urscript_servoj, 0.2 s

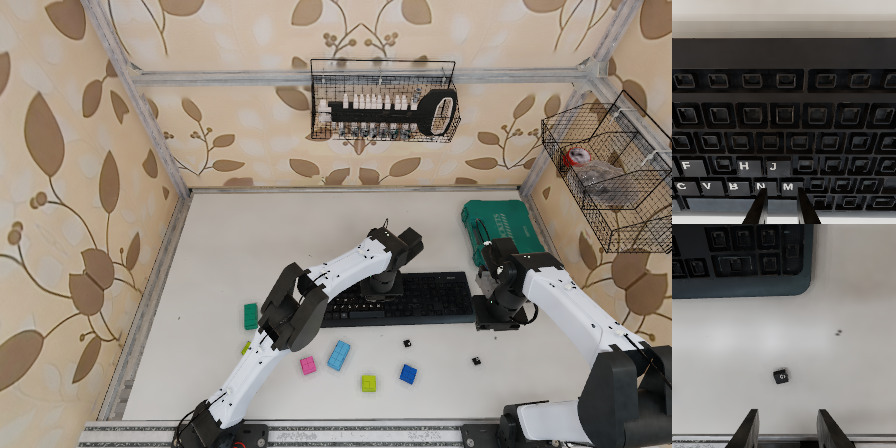R joints 6 80 57 -67 1 6, 220 -285 103, -1 0 -100, 0 -100 0, 36. L joints -48 140 123 -71 -3 -50, 325 -46 42, 5 2 -100, 3 -100 -2, 18. Camera -123 52 905, 63 1 -78, 0 -100 -1
servoj([0.1026, 1.3910, 0.9905, -1.1750, 0.0104, 0.1093]) # right
rq_move(159) # right
servoj([-0.8412, 2.4399, 2.1440, -1.2476, -0.0585, -0.8772]) # left
rq_move(207) # left

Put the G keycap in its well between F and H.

rq_move(157) # right
rq_move(157) # left
